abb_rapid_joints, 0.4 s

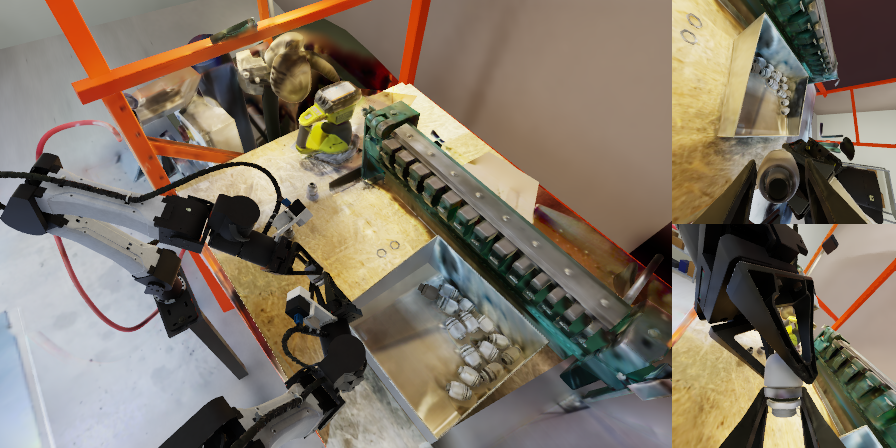R joints 12 83 24 59 -62 -35, 282 -19 206, 29 96 -1, 79 -23 57, 30. L joints -36 61 41 -6 4 -68, 279 6 221, 67 -59 -44, 8 -54 84, 46. Camera 137 -301 875, 30 47 -83, 85 -52 1
T_ROB_R: MoveAbsJ [12.1,83.5,23.8,58.9,-61.5,-34.9], vmax, fine, tool0;
T_ROB_R: g_MoveTo 30.3;
T_ROB_L: MoveAbsJ [-36.5,60.7,40.6,-6.4,4.4,-67.5], vmax, fine, tool0;
T_ROB_L: g_MoveTo 46.0;

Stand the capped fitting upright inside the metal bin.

T_ROB_R: MoveAbsJ [12.1,83.5,23.8,58.8,-61.5,-34.9], vmax, fine, tool0;
T_ROB_R: g_MoveTo 0.0;
T_ROB_L: MoveAbsJ [-36.5,60.9,40.6,-6.4,4.4,-67.5], vmax, fine, tool0;
T_ROB_L: g_MoveTo 0.0;
